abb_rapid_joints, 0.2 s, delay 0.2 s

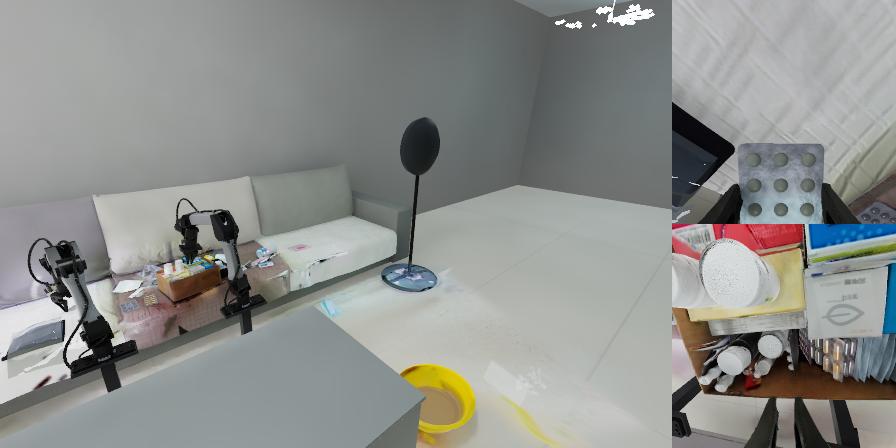R joints 22 99 90 -72 -8 21, 316 -133 171, 10 18 -98, 3 -98 -18, 14. L joints 13 119 96 -64 2 -26, 398 370 69, 4 -2 -100, 63 -77 4, 56. Camera -1318 182 898, 74 -58 -33, -62 -79 0
T_ROB_R: MoveAbsJ [21.5,98.6,89.7,-72.1,-7.6,20.6], vmax, fine, tool0;
T_ROB_R: g_MoveTo 14.0;
T_ROB_L: MoveAbsJ [13.3,119.4,95.5,-63.8,1.5,-26.1], vmax, fine, tool0;
T_ROB_L: g_MoveTo 56.4;

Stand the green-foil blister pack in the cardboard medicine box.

T_ROB_R: MoveAbsJ [25.5,94.5,86.6,-64.7,-14.8,30.7], vmax, fine, tool0;
T_ROB_R: g_MoveTo 19.6;
T_ROB_L: MoveAbsJ [5.5,111.6,94.2,-70.5,5.2,-46.0], vmax, fine, tool0;
T_ROB_L: g_MoveTo 52.6;
